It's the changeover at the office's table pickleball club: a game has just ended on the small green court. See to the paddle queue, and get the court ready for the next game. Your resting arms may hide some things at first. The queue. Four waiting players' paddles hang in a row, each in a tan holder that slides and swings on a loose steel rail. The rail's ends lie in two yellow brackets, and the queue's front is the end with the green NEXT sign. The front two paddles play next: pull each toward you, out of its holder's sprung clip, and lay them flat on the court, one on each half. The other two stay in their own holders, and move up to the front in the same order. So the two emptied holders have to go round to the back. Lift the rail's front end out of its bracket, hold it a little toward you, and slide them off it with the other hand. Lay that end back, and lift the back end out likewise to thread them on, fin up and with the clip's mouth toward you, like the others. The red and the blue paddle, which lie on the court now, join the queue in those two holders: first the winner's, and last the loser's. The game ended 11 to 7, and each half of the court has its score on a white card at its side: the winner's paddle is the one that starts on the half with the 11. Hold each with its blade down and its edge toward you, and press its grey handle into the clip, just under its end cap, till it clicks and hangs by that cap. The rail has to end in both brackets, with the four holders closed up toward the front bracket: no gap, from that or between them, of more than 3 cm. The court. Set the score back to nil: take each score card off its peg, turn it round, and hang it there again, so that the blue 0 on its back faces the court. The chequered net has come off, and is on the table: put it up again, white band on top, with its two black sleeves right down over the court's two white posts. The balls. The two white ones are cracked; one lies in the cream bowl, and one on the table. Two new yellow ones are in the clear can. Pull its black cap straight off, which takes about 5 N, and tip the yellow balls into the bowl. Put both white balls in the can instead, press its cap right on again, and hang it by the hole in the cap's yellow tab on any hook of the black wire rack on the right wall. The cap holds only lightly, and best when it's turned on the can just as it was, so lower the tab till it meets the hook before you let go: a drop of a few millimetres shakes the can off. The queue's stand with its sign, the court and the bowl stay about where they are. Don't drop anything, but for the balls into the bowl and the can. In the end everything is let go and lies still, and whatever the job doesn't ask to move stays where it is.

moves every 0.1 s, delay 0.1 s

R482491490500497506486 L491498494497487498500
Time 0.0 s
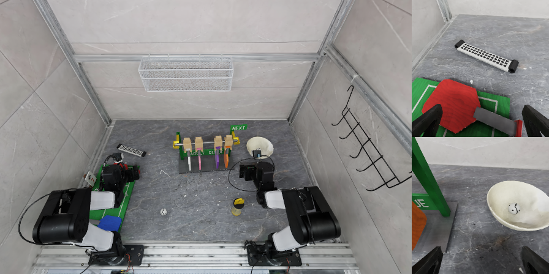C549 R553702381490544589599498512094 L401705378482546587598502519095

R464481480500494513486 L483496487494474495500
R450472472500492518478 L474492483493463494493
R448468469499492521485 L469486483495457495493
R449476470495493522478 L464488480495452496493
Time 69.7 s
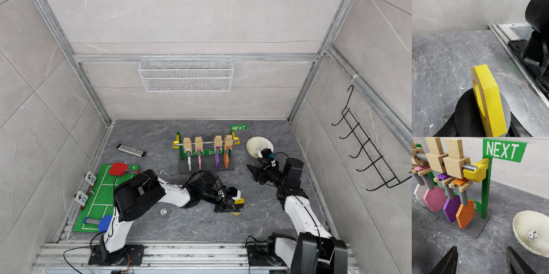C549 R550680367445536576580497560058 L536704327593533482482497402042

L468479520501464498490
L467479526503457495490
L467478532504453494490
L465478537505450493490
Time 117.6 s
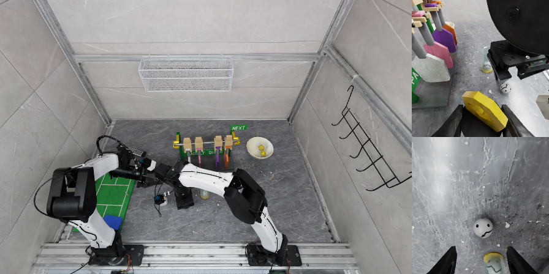C549 R477708334503600500471500596060 L454688352595532499499499400044

R497512501
R496512501
R497513501
R497514501
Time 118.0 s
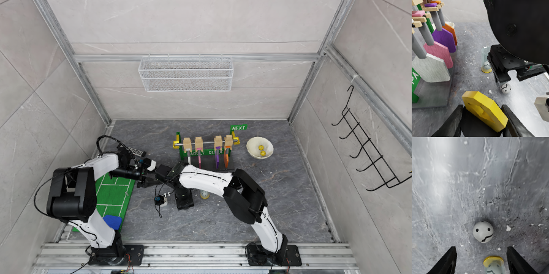C549 R477710334502600501471500596060 L454688352595532499499499400044

R497515501
R497515501
R497516501
R497517501
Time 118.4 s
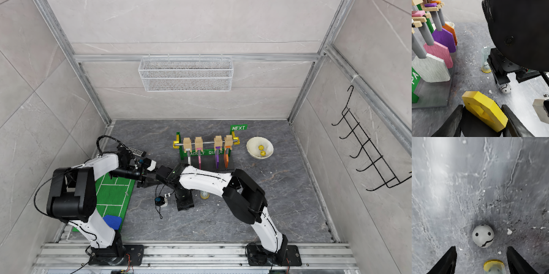C549 R476712334501600501471499596060 L454688352595532499499499400044

R498518501
R498520501
R499521500
R499521500
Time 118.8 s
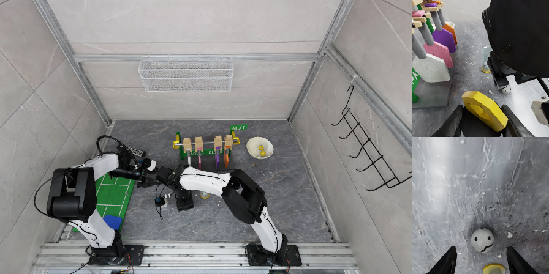C549 R476714334501600502471499596060 L454688352595532499499499400044

R499517500
R498514501
R498512501
R499512500
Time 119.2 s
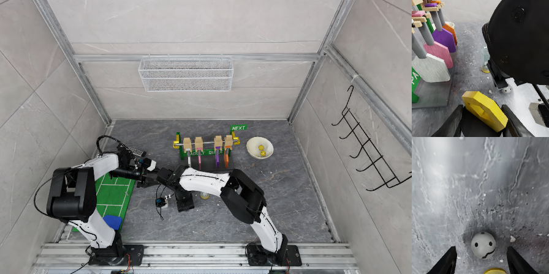C549 R476715334501600501471499596060 L454688352595532499499499400044

R499512500
R499512500
R499510500
R499506500
